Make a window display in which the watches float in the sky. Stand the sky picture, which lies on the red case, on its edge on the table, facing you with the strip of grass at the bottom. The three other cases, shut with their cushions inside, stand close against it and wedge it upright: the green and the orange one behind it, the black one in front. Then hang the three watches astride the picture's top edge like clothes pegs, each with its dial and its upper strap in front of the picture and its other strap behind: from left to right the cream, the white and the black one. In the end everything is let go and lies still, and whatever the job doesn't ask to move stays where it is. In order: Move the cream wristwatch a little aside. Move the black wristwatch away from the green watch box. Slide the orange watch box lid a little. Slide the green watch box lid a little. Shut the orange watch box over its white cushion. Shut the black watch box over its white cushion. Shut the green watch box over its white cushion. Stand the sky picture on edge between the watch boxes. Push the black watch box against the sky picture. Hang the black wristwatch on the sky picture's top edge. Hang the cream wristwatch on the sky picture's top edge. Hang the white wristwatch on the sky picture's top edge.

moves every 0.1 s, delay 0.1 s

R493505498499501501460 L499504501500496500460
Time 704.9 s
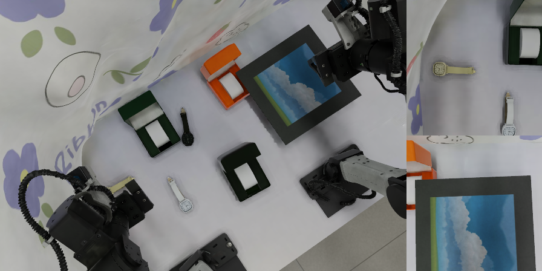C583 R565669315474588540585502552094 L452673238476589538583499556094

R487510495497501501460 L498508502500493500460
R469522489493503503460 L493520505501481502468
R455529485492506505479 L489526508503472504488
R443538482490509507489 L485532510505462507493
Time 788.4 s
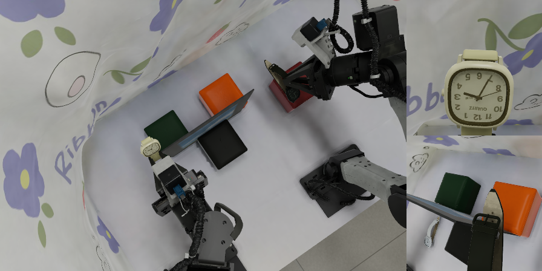C583 R542672299421562501543554572013 L477649261443517580582508556015

R487480469500485508500 L519518520518494501500
R491483476499489507500 L514521515515494499500
R494488483498492506500 L508517509513494498500
R496491487498494506500 L505513505511494498500
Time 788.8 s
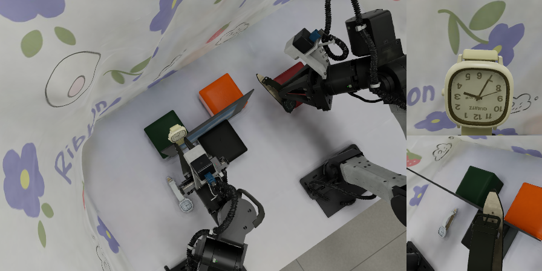C583 R538667292419559493532553578013 L486661268444509582583508556015

R497492489498495505500 L503505503511495498500
R497493490498496505500 L501504502509495498500
R497493490498496505500 L500500502508496498500
R497493490498496505500 L499498501507497498500
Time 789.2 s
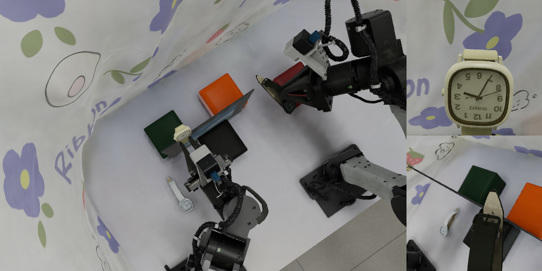C583 R538666292419558492531554579013 L488663268442506581581506558015

R497494491498496504500 L499498501507497499500
R498496494498497503500 L499499501506497499500
R498498497 L499499501505497499500
L500498501505498499500
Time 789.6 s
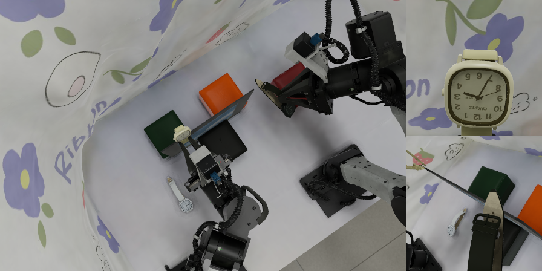C583 R537665289417555489526556579013 L487663268441505581581504559015

L500498502505498499500
L500497501505499499500
L500495501504499499500
L500494500504500499500
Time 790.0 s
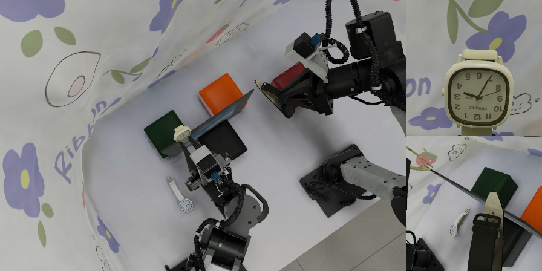C583 R537665289417554488525556579013 L487664269440504580580503560015

L500495500
L500498500
hold
hold
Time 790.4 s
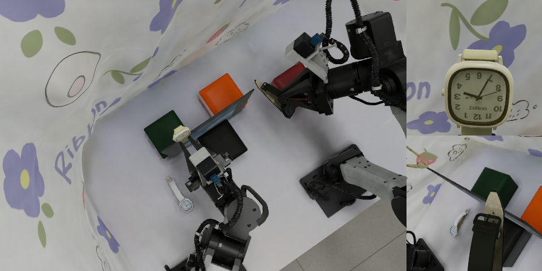C583 R537665289417554488525556579013 L487663269440501580580501560015

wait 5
L500503501
L499507501
L500510500
L500510500
L501507499
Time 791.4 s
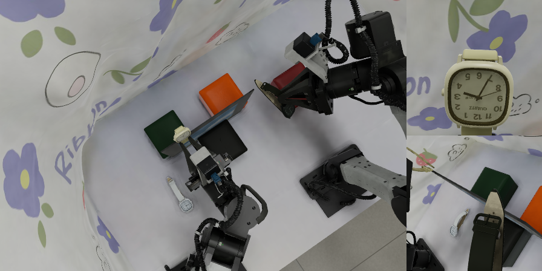C583 R537665289417554488525556579013 L487666269440503580580503560015

L501505498
L501505498
L501506499
L502508499503500498500
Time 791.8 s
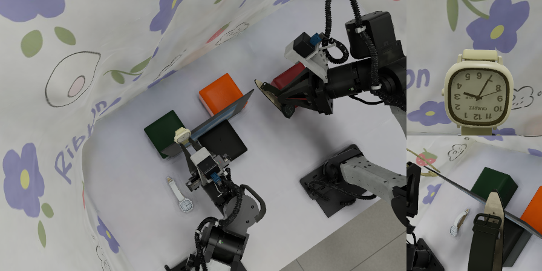C583 R537665289417554488525556579013 L487670268440503580580504560015

L502510499503500498500
L501518500503500498500
L500525500503500498500
L500527501503500498500
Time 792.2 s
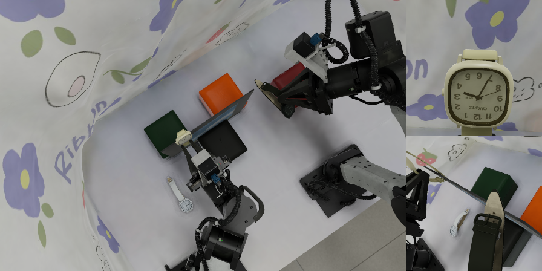C583 R537665289417554488525556579013 L487676268440504580580504560015

L500523502504500498500
L501516502505500498500
L501506502505500497500
L501503502505500498500
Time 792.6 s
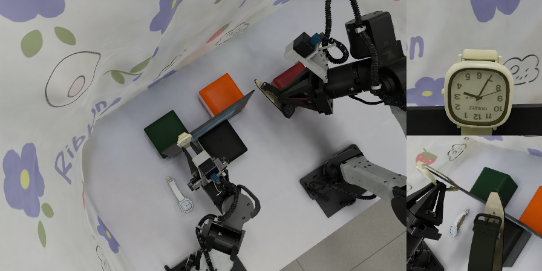C583 R537665289417554488525556579013 L487686268440504580580505560015

L500502502505500498500
L500507502503500498500
L500507502
L501506502503500498500
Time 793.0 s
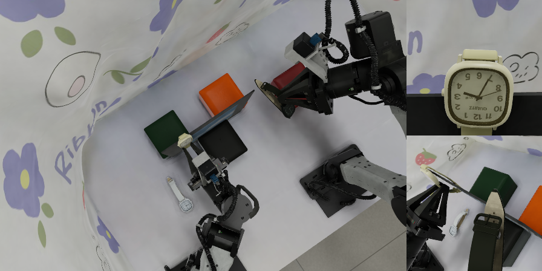C583 R537665289417555488526556579013 L487688268440503580580504560015

L501507502503500498500
L501508501
L500503501503500498500
L500500501503500498500
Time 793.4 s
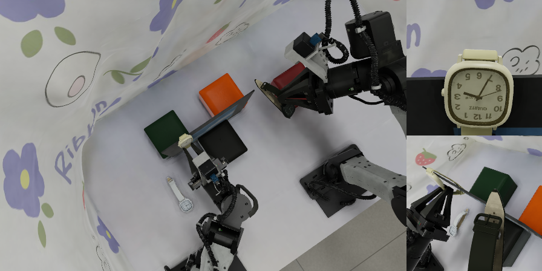C583 R537665289417555488526556579013 L487691268440503580580504560015

L500498501503500498500
hold
hold
hold
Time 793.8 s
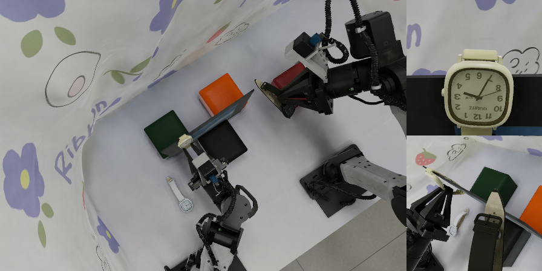C583 R537665289417555488526556579013 L487691268440502580580502560015

hold
hold
hold
hold
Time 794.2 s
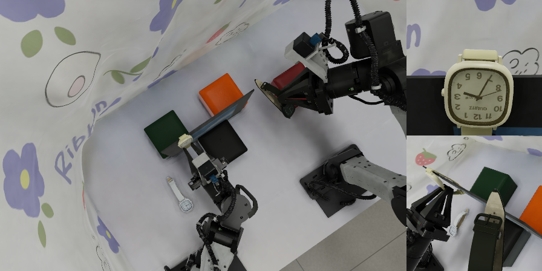C583 R537665289417555488526556579013 L487691268440502580580502560015

R499500499503498498500 L500500500500500500517
R499500499506497497500 L500500500500500500517
R497499499515492492500 L504500495500500500512
R497500498523489488500 L509500489
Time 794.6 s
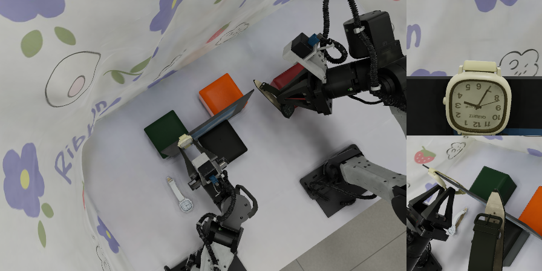C583 R536664289419557488525552582013 L488691268440502580580501560031

R497501498530485484500 L514485482502498500500
R500504498533484480500 L514467476506496500500
R502506501535483478500 L504444482509493500500
R504507502536483476500 L494427490510491501500
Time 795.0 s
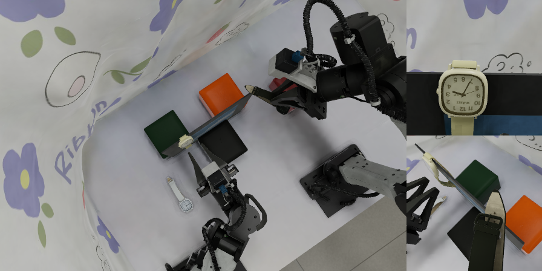C583 R532661287427568494514524596013 L494686264443499582582496557031

R507508504536484475500 L483428508509497502500
R508508505537484475500 L476440519507504504500
R509507508537484474500 L474464525502513504500
R509506510538484474500 L484481530498522504500
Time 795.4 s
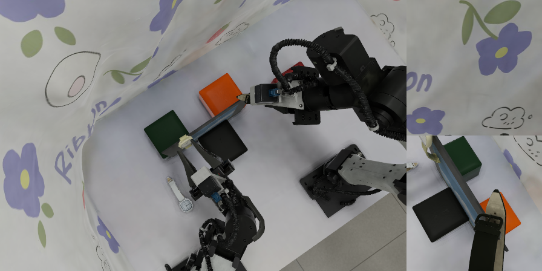C583 R529661285440580508494486599013 L486666266437489577577486562031

R508503512538484473500 L495491527497530500500
R509502512538484473500 L500494523498533496500
R508499513539484472500 L506492514498535492500
R508498514539485472500 L510489506499535489500
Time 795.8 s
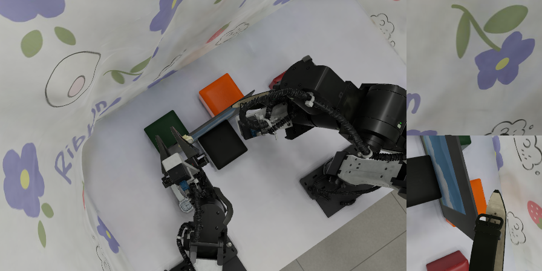C583 R527660284453585526468457584013 L477666272451491586587486548031

R507495515540485471500 L515486498498536488500
R507493515540486471500 L518485492497536488500
R506490515541486471500 L521491487493535488500
R505488514541486470500 L523497484490535488500
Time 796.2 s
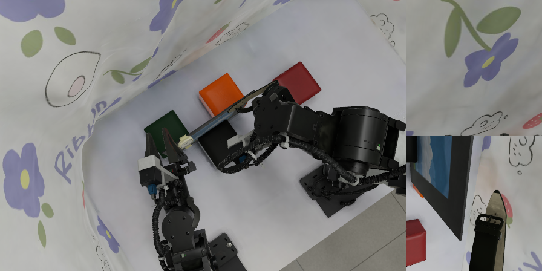C583 R524659284464581547441442556013 L474664271473496596594476525031

R503486514541487470500 L523505484487533487500
R502485513542488469500 L522511484486531486500
R500486511542489468500 L522511485487529485500
R500487510542490467500 L520510486488526485500
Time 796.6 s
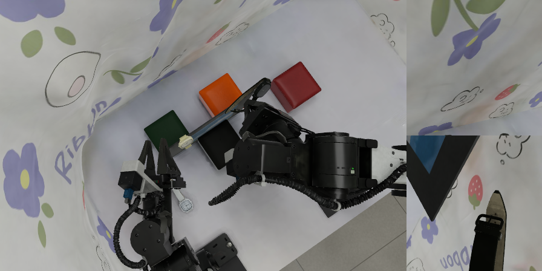C583 R520657283471568567420444522013 L474665267497508600594465506031

R499494510541492466500 L518502487491522487500
R499499509539493465500 L517495488494519489500
R499504509535495468500 L516492490496515493500
R497505509531496472500 L514488491499512496500
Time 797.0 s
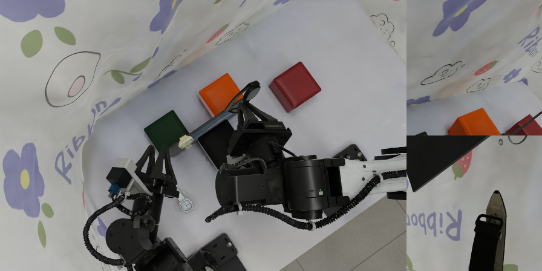C583 R517658282478549585405469493013 L476668264516516597587451494031

R498507509527498476500 L512489493500509498500
R499507509523499480500 L509492495500507499500
R500505507519500484500 L507493496500505500500
R502502507516500487500 L506492496500504501500
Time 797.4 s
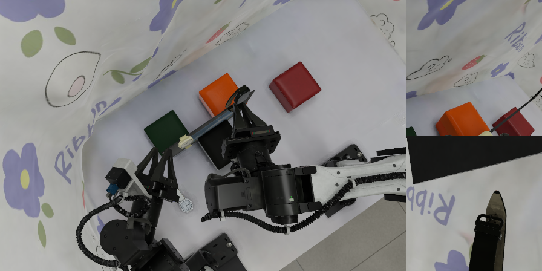C583 R515662283482539590402486487013 L478668263522516596585449489031

R502498506513501491500 L505492496500503501500
R503497506511501492500 L504493497
R504496505510501493500 L502497498
R504497505509501493500
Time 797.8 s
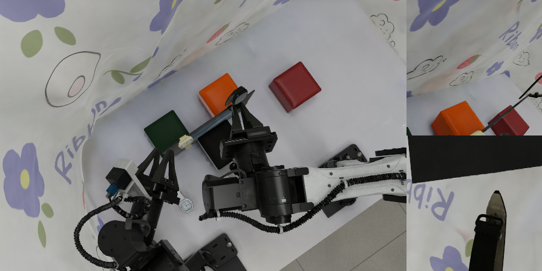C583 R515663283483535592401491486013 L479666262524515596585449487031

R504497505509501494500
R504497505509501494500
R504498504508501494500
R503497503506501496500
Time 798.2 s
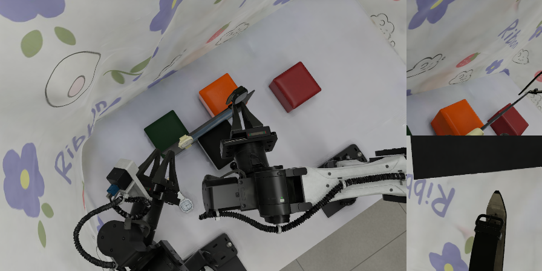C583 R515663284485532594401495485013 L479666262525516596585449486031

R502498502504501497500
R502499501
R502500501
R502501500
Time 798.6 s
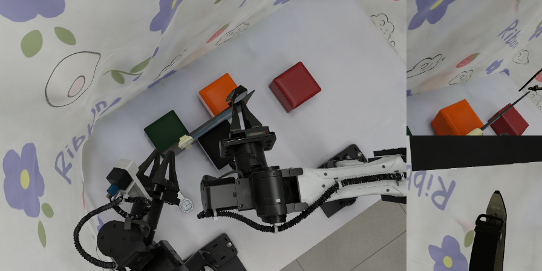C583 R515662284485528595401496486013 L479666262525516596585449486031

R502501500
R502501500
R502501500
hold
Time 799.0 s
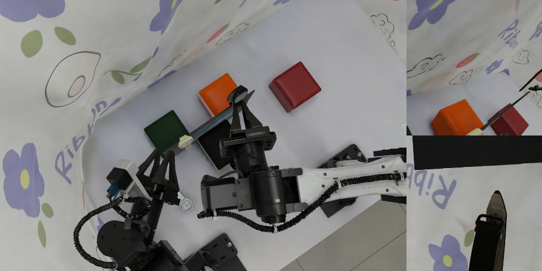C583 R515662284486528595401498486013 L479666262525516596585449486031

hold
hold
hold
R500508499
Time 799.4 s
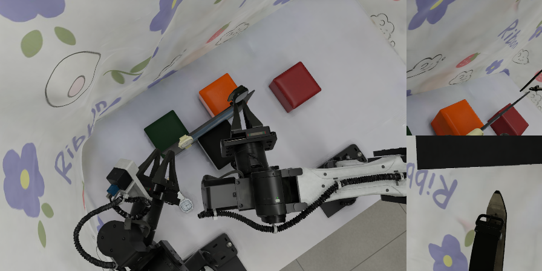C583 R516662284486528595401498486013 L479666262525516596585449486031

R501515497
R501517496
R501512496499499504500
R500508497499500505500
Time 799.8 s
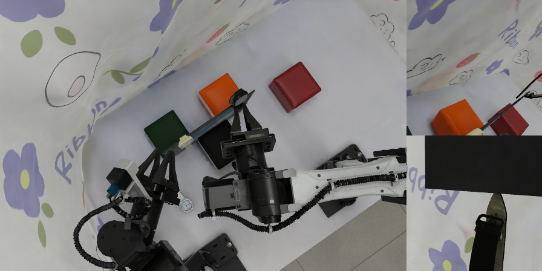C583 R517667284487528595401503486013 L479666262525516596585449486031

R499507498498500506500
R499505499498500508500
R499508499498500507500
R499510499498500507500
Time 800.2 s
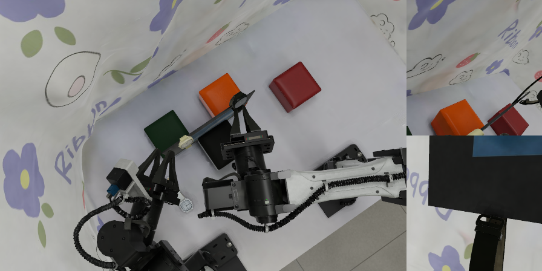C583 R517671284488528595401504486013 L479666262525516596585449486031

R498510499498500508500
R498517499498500509500
R498523499498499509500
R498525500498499509500
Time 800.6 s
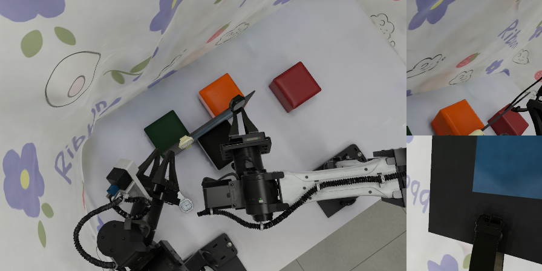C583 R517679284489528595401506486013 L479666262525516596585449486031

R497520499498499510500
R495514499498500511500
R495505499498500510500
R496504500498500509500
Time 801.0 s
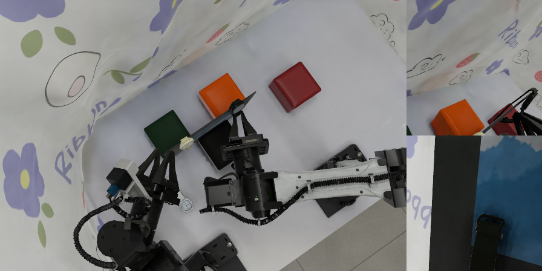C583 R517687284488528595401505486013 L479666262525516596585449486031

R496505500498500508500
R497507500498499507500
R497505500498499507500
R497504500498500507500
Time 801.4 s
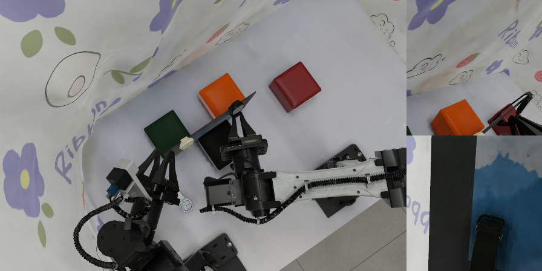C583 R517690284488528595401503486013 L479666262525516596585449486031

R497502500498500507500
R497503500498500507500
R497503500498500506500
R497500500498500506500
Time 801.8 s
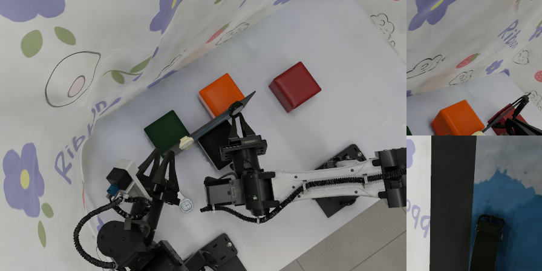C583 R517692284487528595401503486013 L479666262525516596585450486031

R497498500498500506500
R497498500498500506500
R497498500499500505500
R497498500499500505500
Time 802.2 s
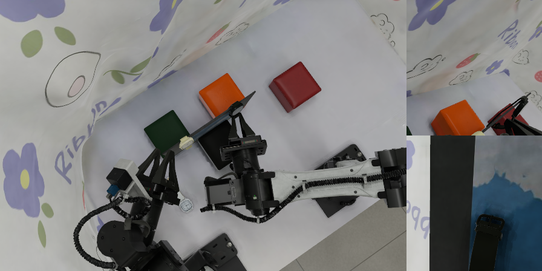C583 R517692284487528595401502486013 L479666262525516596585450486031

R498498500499500504500
R499498500499500503500
R500498500
R501498501
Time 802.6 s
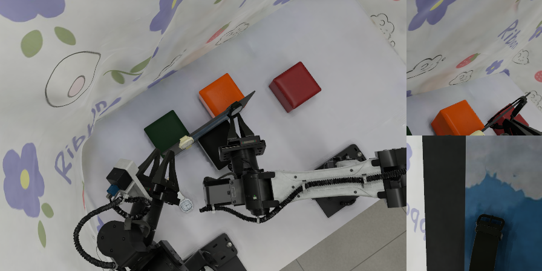C583 R516692283486528595401499486013 L479666262525516596585450486031

R501498501
hold
hold
hold
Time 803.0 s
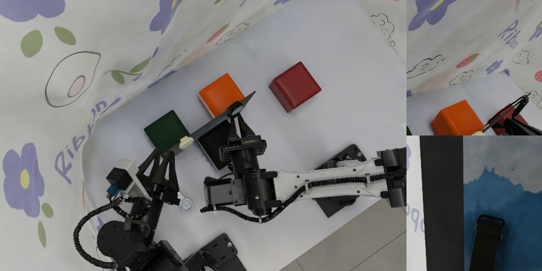C583 R516691284485528595401497486013 L479666262525516596585450486031

hold
R500501499499500500519 L500500500500500500512
R500501500499500500519 L500500500500500500512
R500501500500500500512 L500500500500500500507
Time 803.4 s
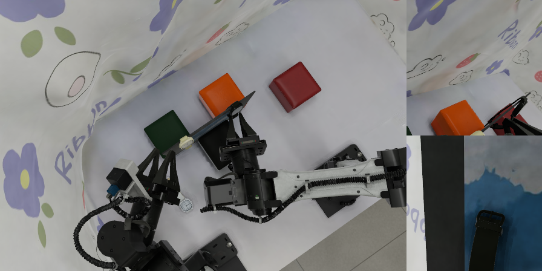C583 R516691283485528595401497486025 L479666262525516596585450486039

hold
hold
hold
R501499497 L501503496498499500500
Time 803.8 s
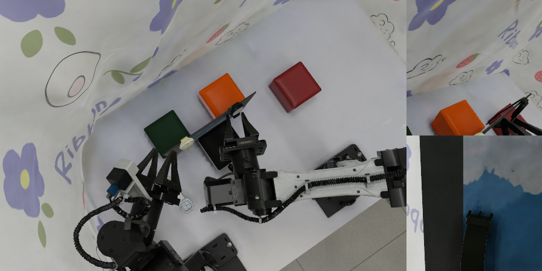C583 R516692283485528595401497486031 L479666262525516596585450486043

R501498493 L502505491497497500500
R504496484 L504519480491494499500
R505492475 L508533469485492498500
R507489466489498505500 L511555462478491497500
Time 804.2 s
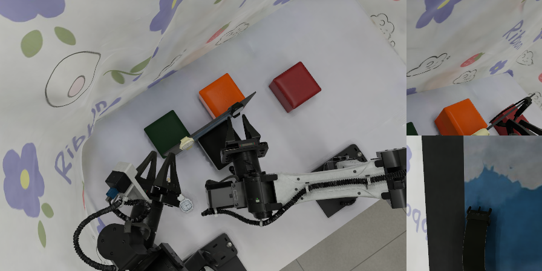C583 R517690281484529594401495485031 L478666260520518596586449491043

R513488463478497510500 L512576461471491495500
R520484472468498515500 L511594462465492492500
R523478481462501520500 L510603461462493491500
R523477492460504521500 L510602457461494491500
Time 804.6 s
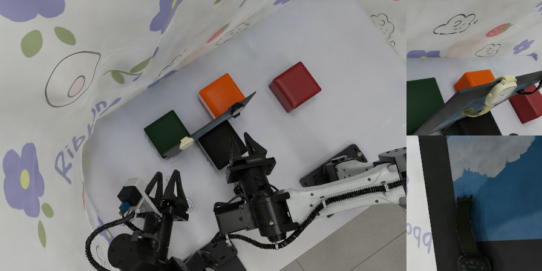C583 R519686270475545586404478483031 L479682250511538592585449511043

R520481497459505520500 L512597453461495493500
R518486504458507520500 L514587452463496493500
R515487505458507522500 L515580452465497493500
R510486504458507524500 L515569454469498493500
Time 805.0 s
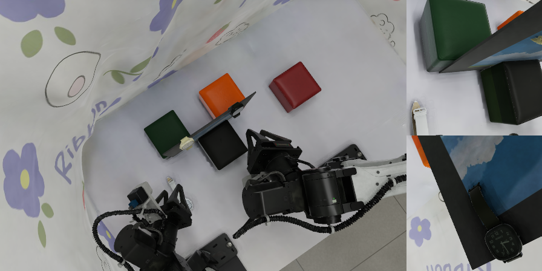C583 R527678273467568566412453505031 L480706240507566575580452535043

R503485503459506527500 L515562457472499493500
R495485502459505530500 L516551462477500494500
R490485502460505532500 L516545466480501493500
R484486502460504534500 L516535472484502493500
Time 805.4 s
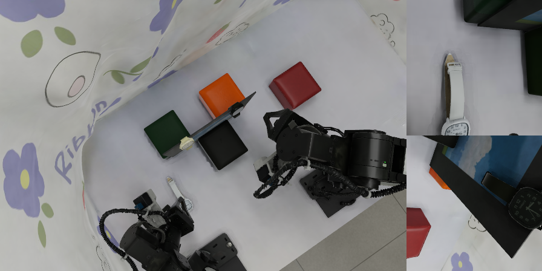C583 R535675279459580544429442539031 L480720230504580559578460548043

R479489502460503535500 L516529477487503493500
R476491504459502536500 L517522482490503493500
R474490506460501538500 L518518484492503493500
R474485510461500540500 L518516486493503493500
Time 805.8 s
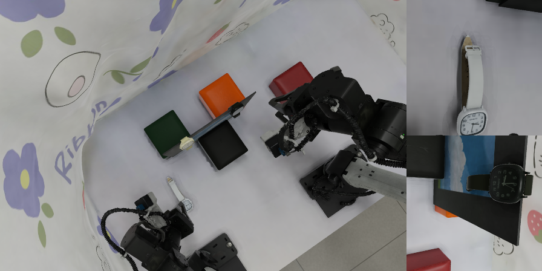C583 R536676287439576520458447573031 L479725227504585553577464552043

R475482513461499541500 L518515486494503493500
R476481517462498540500 L518515487494503493500
R479482520464496539500 L519515487494503492500
R482484520468494536500 L516511489495502494500
